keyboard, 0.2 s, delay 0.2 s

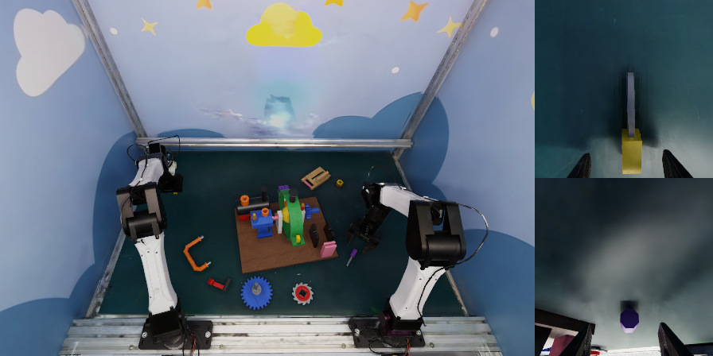R 324 849 395, -24 92 -30, 81 3 -58, 54. L -371 857 641, -2 97 26, 100 1 5, 57. Camera 879, 1 77 64, 100 -2 0

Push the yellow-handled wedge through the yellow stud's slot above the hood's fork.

R> f1 s1 L> x1
